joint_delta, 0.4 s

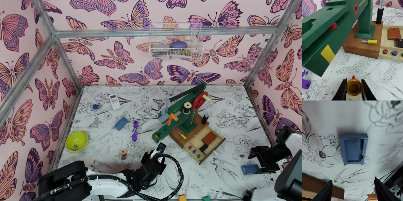R joints -37 83 50 -65 -11 49, 173 -387 69, -1 25 -97, -100 -7 0, 64. L joints -67 80 20 32 -37 -7, 225 39 107, 83 -41 -38, -49 -86 -16, 23. Camera -108 70 880, 64 1 -77, 0 -100 -2

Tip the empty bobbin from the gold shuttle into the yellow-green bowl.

R499500499500500500501 L491642545646594515489
